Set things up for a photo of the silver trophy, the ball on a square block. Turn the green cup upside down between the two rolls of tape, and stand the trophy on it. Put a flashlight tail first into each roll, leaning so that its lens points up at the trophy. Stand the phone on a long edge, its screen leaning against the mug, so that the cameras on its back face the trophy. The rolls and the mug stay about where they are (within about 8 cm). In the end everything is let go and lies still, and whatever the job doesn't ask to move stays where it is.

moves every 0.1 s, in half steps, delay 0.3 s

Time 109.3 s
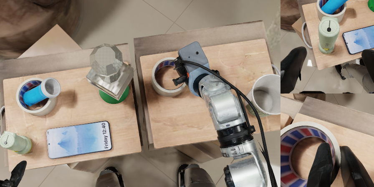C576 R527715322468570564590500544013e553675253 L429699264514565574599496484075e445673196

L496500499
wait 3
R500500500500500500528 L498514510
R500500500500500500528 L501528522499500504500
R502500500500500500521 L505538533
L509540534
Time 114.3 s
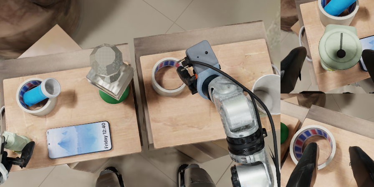C576 R530702317468569564590500544039e556675253 L430711276511566574599499485075e446678206

L500498502502500500460
L500498502502500500465
L500498500500500500465
L500498500500500500465
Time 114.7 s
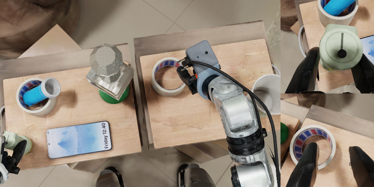C576 R530702317468569564590500544039e556675253 L430711276512566574599499485036e446678206

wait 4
R496498499513494508536 L500470500
R494498497528490514536 L500440502
R490494498537486520522 L503418509505502495490
R484484500541484521505 L510414516510502487490
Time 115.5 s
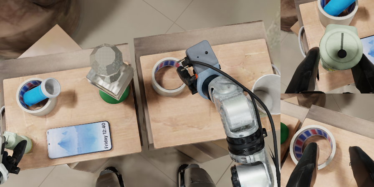C576 R530702317468569565590500545046e557676252 L430710276511566574599500485036e446677206

R486484502530488515500 L508442511510500489490
R488486500532490517500 L511446522515500480490
R490490498536488518500 L513440536523502471490
R490492496539486522500 L515436547530502464490
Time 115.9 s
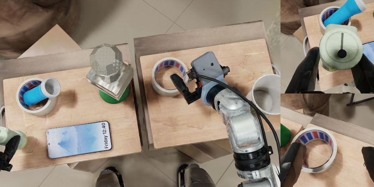C576 R529702317457553574587500550075e561681244 L430698278513564576599498485036e443674207

R486488496541484523500 L515442545528502462490
R484482496538484526500 L517444545530502462490
R483478493534484530500 L515442545530502462490
R481468491529484533500 L517444545530502462490
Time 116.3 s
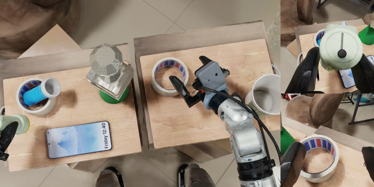C576 R528701317447532579583499556075e562683238 L432688284523550584597484483036e443674212

R478464488525482536500 L519442545530504462490
R475452492520480540500 L523442544530506462490
R473446492516480541500 L526440540530506460490
R473440492510478542500 L532440539530508460490
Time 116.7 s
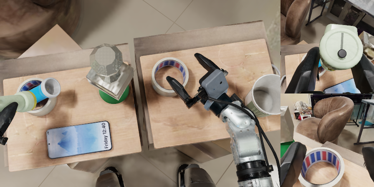C576 R525697316436507576577500564075e561684237 L435678293532529590592467479036e444674219

R471438491505478543500 L535438538530508462490
R469434491501476543500 L539438534528510464490
R467432491499476542500 L543438533528512464490
R467430493494474542500 L550438530528514462490
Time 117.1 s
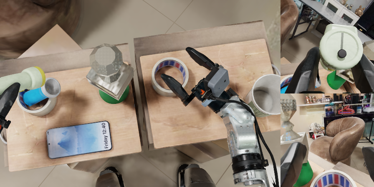C576 R520687316428484567566511574075e558683240 L439668300538504592581451469036e448675227

R465430492492474541500 L555438527528516462490
R465428492490474541500 L559436523528516464490
R463424492490474541500 L561434522528518466490
R465422492490472541500 L568434519526520466490
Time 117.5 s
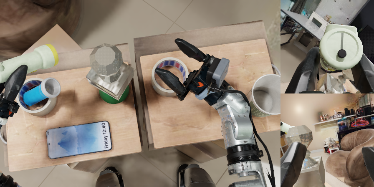C576 R515674315425466557551525582075e555682244 L447659306541481589567439456036e453676234

R465422492490472541500 L570432517528522466490
R465424492490472539500 L574434516526522466490
R465426492488472539500 L575434514528522466490
R465426492488470539500 L577434512525522467490
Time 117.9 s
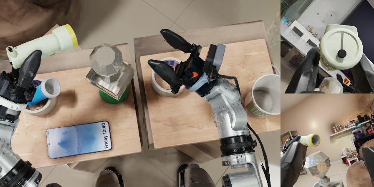C576 R509660315427451547531539587075e552679249 L457649310542459581548434442036e460676240

R464426494488470539500 L577434512527522468490
R470440495489476533500 L567440510524520473490
R475452494489480529500 L560450507520518477490
R483468495493486521500 L546462503515514484490
